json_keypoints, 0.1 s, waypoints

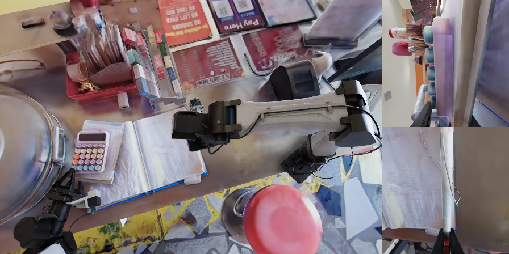R 264 -107 256, 16 9 -98, -40 -91 -15, 8. L 442 281 207, 69 -71 -16, -13 10 -99, 36. Camera 154 4 910, 24 -18 -95, -62 -79 -1
{"right": {"points": [244.9, -117.7, 374.1, 269.9, -94.0, 258.3, 258.7, -119.5, 254.1]}, "left": {"points": [359.4, 366.6, 226.9, 438.1, 284.3, 180.0, 445.2, 278.6, 234.8]}}

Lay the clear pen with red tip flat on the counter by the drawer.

{"right": {"points": [265.5, -195.4, 368.1, 285.3, -177.0, 250.7, 278.4, -195.7, 248.3]}, "left": {"points": [313.1, 363.3, 262.3, 396.3, 279.1, 239.9, 397.9, 277.8, 260.0]}}
